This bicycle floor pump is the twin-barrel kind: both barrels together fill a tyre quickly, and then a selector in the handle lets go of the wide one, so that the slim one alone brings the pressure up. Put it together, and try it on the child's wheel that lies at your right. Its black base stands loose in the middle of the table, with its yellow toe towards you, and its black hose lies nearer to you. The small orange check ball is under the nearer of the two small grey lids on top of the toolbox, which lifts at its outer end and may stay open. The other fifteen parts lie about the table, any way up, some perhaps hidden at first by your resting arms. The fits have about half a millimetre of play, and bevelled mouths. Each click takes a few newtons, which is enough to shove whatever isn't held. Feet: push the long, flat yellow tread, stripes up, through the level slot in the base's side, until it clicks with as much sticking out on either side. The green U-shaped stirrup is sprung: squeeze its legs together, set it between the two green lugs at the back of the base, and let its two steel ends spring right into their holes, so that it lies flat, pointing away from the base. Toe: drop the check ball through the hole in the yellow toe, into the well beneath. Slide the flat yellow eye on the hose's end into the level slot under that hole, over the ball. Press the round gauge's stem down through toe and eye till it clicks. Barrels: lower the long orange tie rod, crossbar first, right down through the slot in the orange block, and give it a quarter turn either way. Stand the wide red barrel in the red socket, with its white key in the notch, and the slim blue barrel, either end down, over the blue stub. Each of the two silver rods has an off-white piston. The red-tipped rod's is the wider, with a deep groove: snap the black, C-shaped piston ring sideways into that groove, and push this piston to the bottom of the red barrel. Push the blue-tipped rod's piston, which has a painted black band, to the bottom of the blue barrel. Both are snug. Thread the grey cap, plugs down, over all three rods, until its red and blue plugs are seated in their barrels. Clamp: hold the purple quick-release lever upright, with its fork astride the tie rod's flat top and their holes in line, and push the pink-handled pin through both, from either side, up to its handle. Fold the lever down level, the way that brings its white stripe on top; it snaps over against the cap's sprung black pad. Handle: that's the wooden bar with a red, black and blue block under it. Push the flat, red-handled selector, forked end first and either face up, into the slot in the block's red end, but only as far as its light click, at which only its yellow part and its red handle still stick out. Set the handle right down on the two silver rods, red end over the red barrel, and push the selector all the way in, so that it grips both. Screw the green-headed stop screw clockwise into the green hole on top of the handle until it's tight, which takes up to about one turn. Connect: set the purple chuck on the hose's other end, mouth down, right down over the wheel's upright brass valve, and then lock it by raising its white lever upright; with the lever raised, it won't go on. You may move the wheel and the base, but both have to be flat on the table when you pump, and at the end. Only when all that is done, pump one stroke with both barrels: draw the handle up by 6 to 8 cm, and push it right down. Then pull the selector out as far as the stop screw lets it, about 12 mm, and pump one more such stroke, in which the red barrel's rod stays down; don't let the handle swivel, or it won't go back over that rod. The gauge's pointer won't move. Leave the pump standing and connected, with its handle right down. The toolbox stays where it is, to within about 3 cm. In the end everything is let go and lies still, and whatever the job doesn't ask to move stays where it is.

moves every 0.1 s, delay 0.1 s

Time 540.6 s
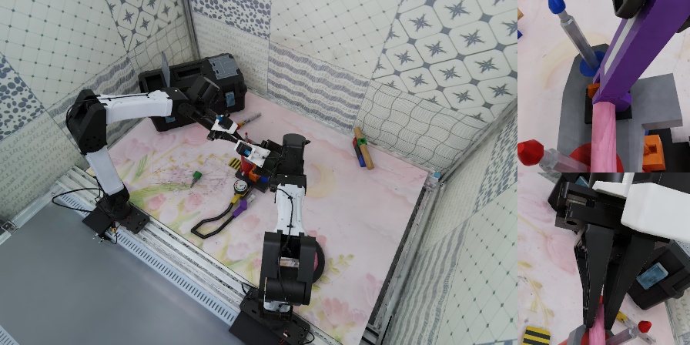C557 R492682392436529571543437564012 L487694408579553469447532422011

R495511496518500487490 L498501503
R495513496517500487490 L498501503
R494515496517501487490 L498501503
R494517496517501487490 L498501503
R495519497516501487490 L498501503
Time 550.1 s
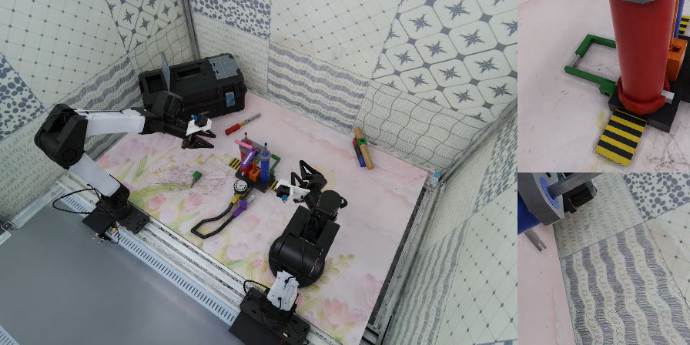C557 R534698386467501594544412516049 L461710421585553501492514401037

R533504511490503519500 L498500528501480493500
R529505510490502518500 L499498527501482493500
R532506510490503519500 L501502529500481494500
R533508510489503520500 L503507532499480494500
R529507510490502518500 L503506528499482495500
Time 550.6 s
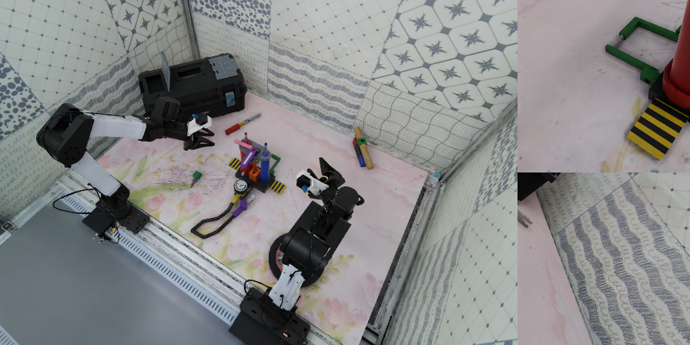C557 R548699389474503596561423519049 L460715429584552517513511401037

R532508510489503520500 L505506531499481494500
R533509511489503521500 L507504535500480494500
R529509510490503519500 L508502533500482494500
R532510510489504520500 L510503534500481494500
R533511510489504521500 L513498538501480492500
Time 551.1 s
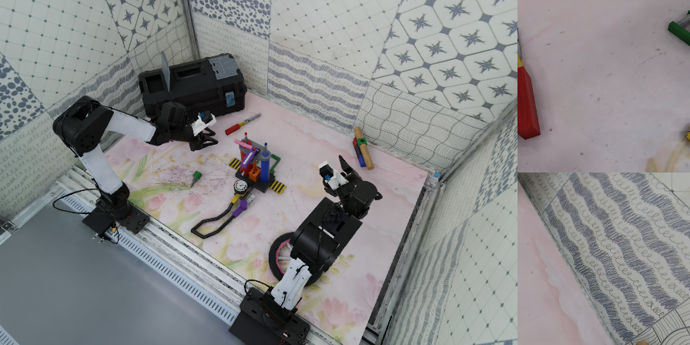C557 R562700392480508598575437520049 L460725438577556530534504406037

R530510510490503519500 L513493537503482492500
R533513509489504520500 L513494539502481492500
R534516509489504521500 L513494540502480492500
R530514509490504519500 L514494537502482492500
R532517509490504520500 L510490526503487493500
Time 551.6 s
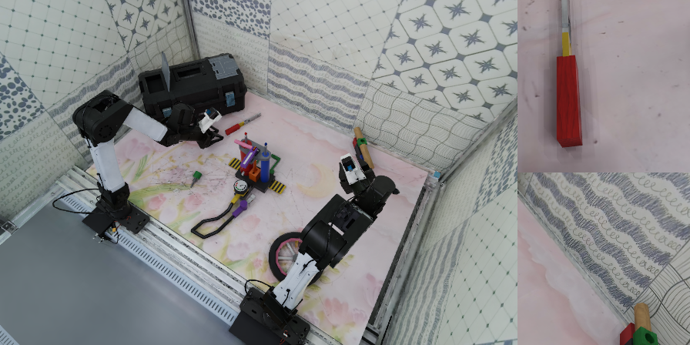C557 R577703396486514598587455519049 L463732450569557544553500415037

R533519509489504521500 L507484516504492493500
R531518510490504520500 L506480511505495493500
R532521509490505520500 L507480509506497494500
R530523508490505520500 L507481508506498494500
R530523509490505519500 L507481507505499494500
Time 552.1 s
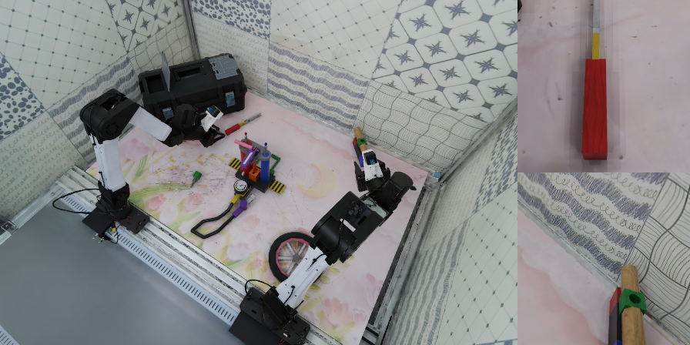C557 R591709400490521597595474516049 L463733452567557548558499419037

R521518505492504515500 L507481507505499494500
R516515504493503514500 L507482506505499494500
R513513504494502512500 L507482507505499494500
R515512506495502511500 L507482507505499494500
R514512504495502510500 L507482507505499495500
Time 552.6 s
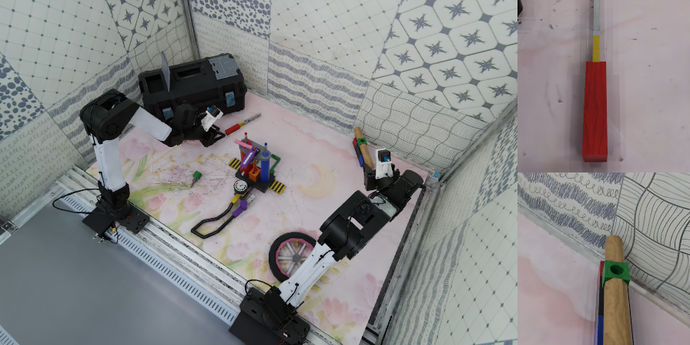C557 R599714401491527596598487512049 L463733452567557548558499419037

R511511503495502509500 L507482506505499495500
R509510503496502508500 L507482506505499495500
R508508504497501507500 L507483506505499495500
R508508504497501507500 L507483506505499495500
R509508503497501507500 L507483506505499494500
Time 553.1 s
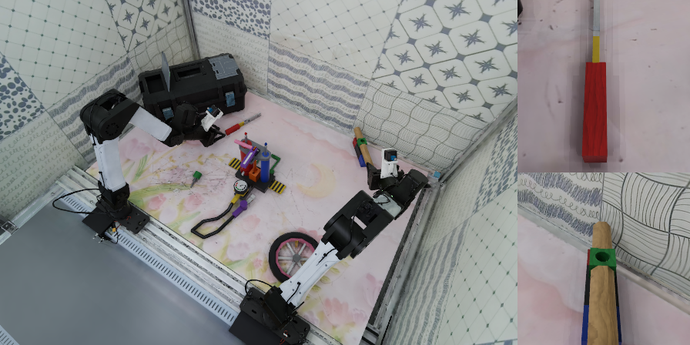C557 R603716402492529595599494510049 L463733452567557548558499419037

R508507502497501506500 L507482506505499494500
R505505502498500505500 L507483506505499494500
R502504502498500504500 L506483506504499495500
R500503502499500504500 L506483505504499495500
R500503502499500503500 L506484505504499495500
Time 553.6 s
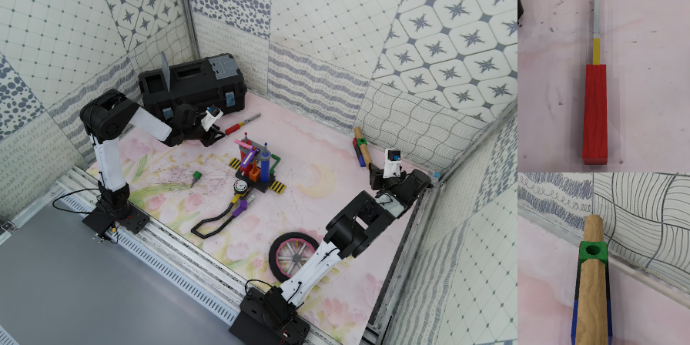C557 R604717402493531595600497509049 L463732452567556548558499419037

R500502502499499503500 L506484506505499495500
R500502502 L506484506505499495500
R500502502 L506484505504499495500
R500502503 L506484505504499495500
R500501503 L506484505504499495500
